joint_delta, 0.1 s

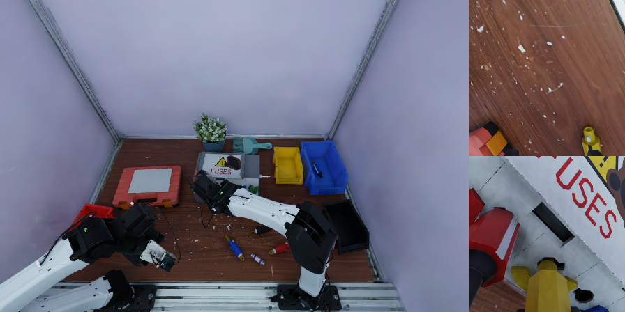R joints 54 103 79 -39 37 1, 327 -26 144, 70 -6 -71, 47 -71 53, 26. L joints -49 50 54 -74 0 73, 111 175 170, 22 -26 -94, -81 48 -33, 44. Camera -117 -69 877, 64 1 -77, 0 -100 -1

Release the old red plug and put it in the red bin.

R533456536397511537488 L490538521534464407501
